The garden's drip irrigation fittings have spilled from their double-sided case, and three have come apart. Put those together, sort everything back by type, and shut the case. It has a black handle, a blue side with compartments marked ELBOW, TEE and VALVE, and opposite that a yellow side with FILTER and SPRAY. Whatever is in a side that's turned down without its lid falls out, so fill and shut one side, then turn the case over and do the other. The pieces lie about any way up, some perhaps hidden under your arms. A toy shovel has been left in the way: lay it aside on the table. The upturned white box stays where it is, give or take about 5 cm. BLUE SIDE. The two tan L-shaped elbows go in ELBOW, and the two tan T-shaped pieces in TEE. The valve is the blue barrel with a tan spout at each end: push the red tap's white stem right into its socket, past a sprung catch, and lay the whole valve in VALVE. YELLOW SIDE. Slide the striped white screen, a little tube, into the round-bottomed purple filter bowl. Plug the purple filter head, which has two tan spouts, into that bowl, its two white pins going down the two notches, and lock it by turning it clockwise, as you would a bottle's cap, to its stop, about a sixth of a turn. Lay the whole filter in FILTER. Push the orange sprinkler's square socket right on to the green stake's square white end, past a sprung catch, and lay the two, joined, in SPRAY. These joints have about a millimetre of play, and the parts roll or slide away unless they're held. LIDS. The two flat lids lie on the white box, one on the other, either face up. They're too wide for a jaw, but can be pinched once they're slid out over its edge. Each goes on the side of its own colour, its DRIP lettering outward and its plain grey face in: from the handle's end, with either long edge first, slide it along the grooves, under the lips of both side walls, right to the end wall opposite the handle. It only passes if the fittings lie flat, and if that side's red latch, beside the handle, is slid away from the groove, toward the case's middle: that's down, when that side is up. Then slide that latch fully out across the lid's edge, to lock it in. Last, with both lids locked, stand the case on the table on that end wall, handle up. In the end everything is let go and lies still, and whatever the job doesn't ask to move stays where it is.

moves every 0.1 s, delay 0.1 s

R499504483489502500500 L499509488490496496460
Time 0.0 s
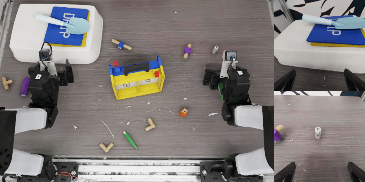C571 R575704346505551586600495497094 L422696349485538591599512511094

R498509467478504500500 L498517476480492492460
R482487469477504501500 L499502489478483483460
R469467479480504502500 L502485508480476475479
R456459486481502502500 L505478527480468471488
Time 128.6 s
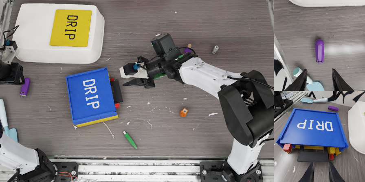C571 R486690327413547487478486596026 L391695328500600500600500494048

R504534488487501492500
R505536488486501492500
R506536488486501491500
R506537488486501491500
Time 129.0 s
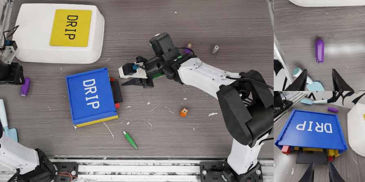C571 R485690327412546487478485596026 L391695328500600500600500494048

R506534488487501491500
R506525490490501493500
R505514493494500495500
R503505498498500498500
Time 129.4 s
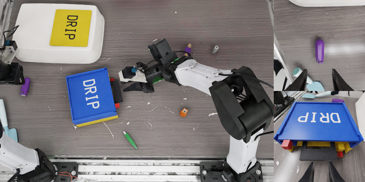C571 R486698324415549482477497597026 L391695328500600500600500494048

R501502501
R500501502
R500500502
R500499503
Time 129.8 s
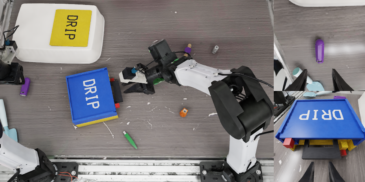C571 R486699323416550481477499597026 L391695328500600500600500494048

R500499502
R500499502
R500499502
R500499502
R500499502
R499499502
R499499502
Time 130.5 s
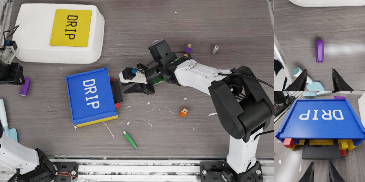C571 R486699323416550481477499597026 L391695328500600500600500494048

R499499502
R499499502
hold
R499499502
R499499501500501500540
R499499501500500500540
R499499501500500500540
R500499501500500500525
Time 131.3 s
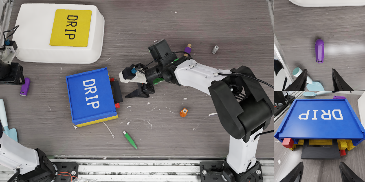C571 R486699323416550481477498597070 L391695328500600500600500494048

R500500500500500500517
R501501499
hold
hold
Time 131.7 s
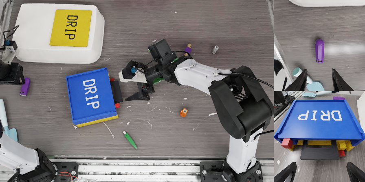C571 R486699324416550482477498597090 L391695328500600500600500494048

hold
R500500500
R499499502500501501500
R492501502501502502500
R485504501502502503500
R479511497
R476517491499501500500
R483517489497500499500
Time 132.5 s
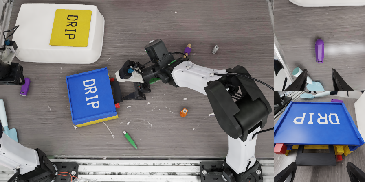C571 R482699324414548484478495598090 L391695328500600500600500494048

R489517489497499498500
R494517490498499497500
R496517490498499496500
R497516491499499496500
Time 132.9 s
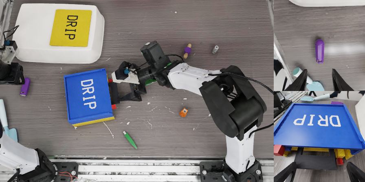C571 R479699324413546483479496598090 L391695328500600500600500494048

R497517491499499495500
R497517491499499495500
R498517491499499495500
R498517491499499495500
R498517491499499495500
R508512492498499495500
R517508493497500495500
R519503492498502495500
R521498490498504495500
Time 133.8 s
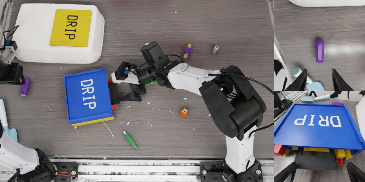C571 R479700323413546482478496597090 L391695328500600500600500494048

R516495491499504496500
R508486498502503500500
R503485502503502501500
R503489502
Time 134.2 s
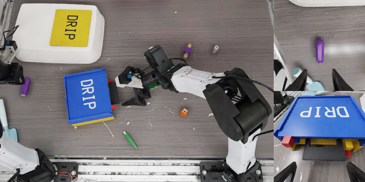C571 R483702320415550483480499598090 L391695328500600500600500494048

R503491501
R503490501
R503491500
R502493500
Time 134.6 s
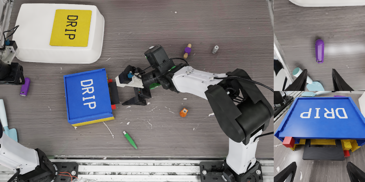C571 R483700321415550484480498598090 L391695328500600500600500494048

R501498500
hold
R501502499
R501502499
R501502499
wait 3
R492503504501502501500
R484504507501503502500
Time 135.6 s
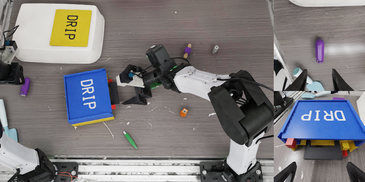C571 R484699321415550485481498598090 L391695328500600500600500494048

R477509504501502502500
R473516501
R475517496500499500500
R480513496500498500500
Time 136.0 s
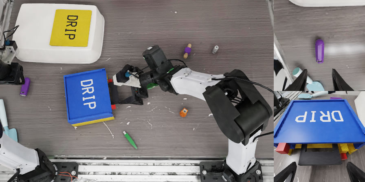C571 R480701321414550486484499599090 L391695328500600500600500494048

R486505501
R489501504503499502500
R491502504
R492503503
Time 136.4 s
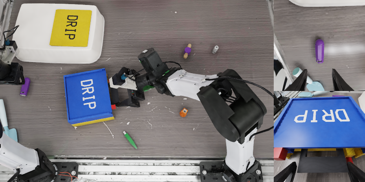C571 R478703320415550486483499599090 L391695328500600500600500494048

R492504502
R492504502
R493503502
R495501501
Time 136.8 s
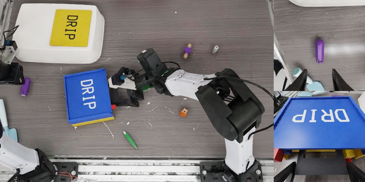C571 R477704320414550486483498599090 L391695328500600500600500494048

R497499501
hold
hold
hold
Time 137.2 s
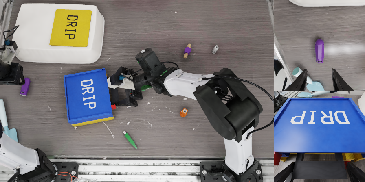C571 R476703321414549486482497598090 L391695328500600500600500494048

hold
R500501500499500499460
R500501500499500499460
R501501500500500499460
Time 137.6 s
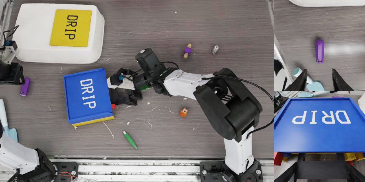C571 R476703321414549486482497598080 L391695328500600500600500494048

R501501500500500499460
R501501500499500499460
R504504498498501497490
R506508497497501495490
